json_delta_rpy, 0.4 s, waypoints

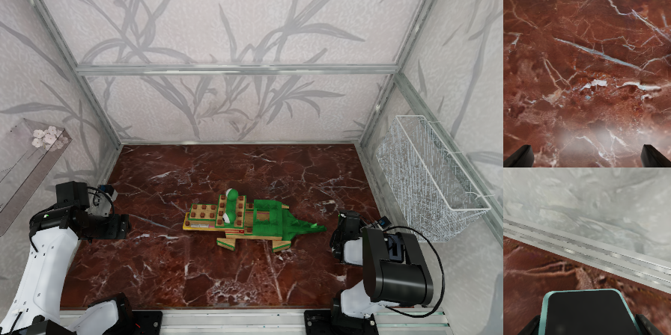R 252 -470 52, 36 -80 -48, -92 -39 -3, 65. L 230 354 171, 43 0 -91, 0 -100 0, 82. Camera -130 -57 876, 64 0 -77, 0 -100 -1

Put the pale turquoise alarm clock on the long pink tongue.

{"right": {"position": {"x": -17.9, "y": 10.0, "z": 1.6}, "rotation": {"roll": -0.7, "pitch": -0.1, "yaw": -2.5}, "grip": 0.26}, "left": {"rotation": {"roll": 0.0, "pitch": -0.1, "yaw": 0.0}, "grip": 0.87}}
